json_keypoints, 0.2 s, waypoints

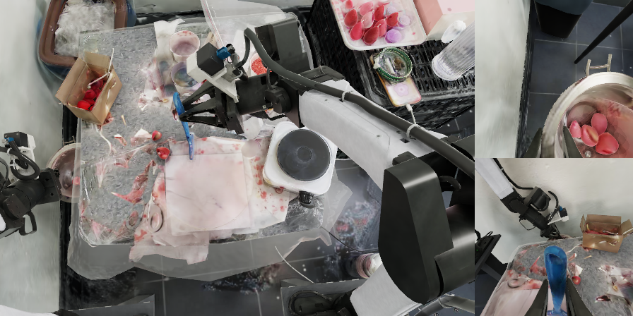R 358 36 165, -5 96 -27, 98 0 -20, 16. L 328 353 -51, 56 -3 -83, 8 -99 8, 18. Camera 118 1 682, 28 -8 -96, -10 -99 5
{"right": {"points": [364.6, -79.8, 197.7, 340.6, 35.6, 168.7, 375.8, 35.5, 161.6]}, "left": {"points": [260.6, 356.1, 48.1, 329.0, 334.1, -49.9, 326.1, 371.8, -53.0]}}

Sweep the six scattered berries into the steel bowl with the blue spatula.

{"right": {"points": [366.3, -79.4, 201.5, 350.2, 36.2, 171.9, 369.8, 36.2, 168.1]}, "left": {"points": [260.6, 356.0, 48.2, 328.3, 342.7, -50.6, 326.7, 363.1, -52.3]}}
